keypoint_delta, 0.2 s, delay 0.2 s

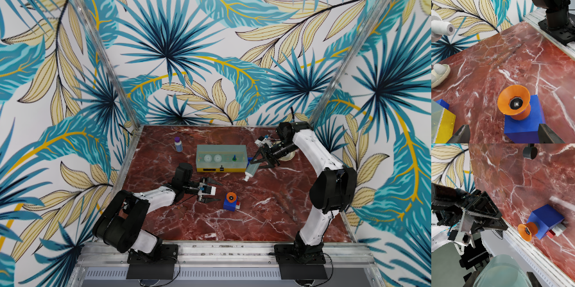R 177 659 411, -79 57 -21, 59 81 -3, 40. L 23 757 326, 96 26 -5, -15 38 -91, 61. Camera 889, 1 78 62, 100 -1 0

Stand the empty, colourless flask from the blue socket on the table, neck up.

R488520480492480510478465471 L511476490519484551496440514
